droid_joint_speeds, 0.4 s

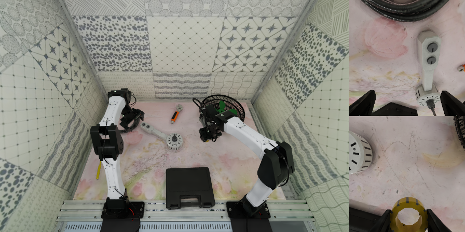R joints 29 99 85 -61 1 9, 334 -121 142, 23 11 -97, 34 -94 -3, 47. L joints 2 124 119 -84 12 -48, 425 285 134, 2 -21 -98, 77 -63 15, 92. Camera -109 61 875, 63 -1 -78, 0 -100 1

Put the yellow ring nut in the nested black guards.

[-0.24, 0.21, 0.26, -0.04, 0.05, 0.11, 0.62, 0.00, 0.00, 0.00, 0.00, 0.00, 0.00, 0.00]
